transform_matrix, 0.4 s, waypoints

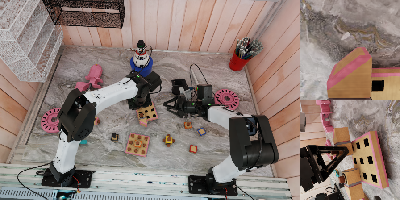R 318 -109 96, 20 89 -41, -8 -41 -91, 43. L 337 29 59, 20 8 -98, 30 -95 -1, 31. Camera -91 -30 853, 50 1 -86, 4 -100 2
right matrix: 0.975 -0.083 0.205 0.318 -0.221 -0.405 0.887 -0.109 0.009 -0.910 -0.414 0.096; gripper: 0.043
left matrix: 0.931 0.303 0.202 0.337 0.294 -0.953 0.076 0.029 0.215 -0.012 -0.977 0.059; gripper: 0.031

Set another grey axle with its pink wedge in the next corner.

right matrix: 0.975 -0.080 0.205 0.318 -0.220 -0.405 0.887 -0.109 0.012 -0.911 -0.413 0.096
left matrix: 0.945 0.301 0.132 0.324 0.288 -0.951 0.109 0.037 0.158 -0.065 -0.985 0.032; gripper: 0.018
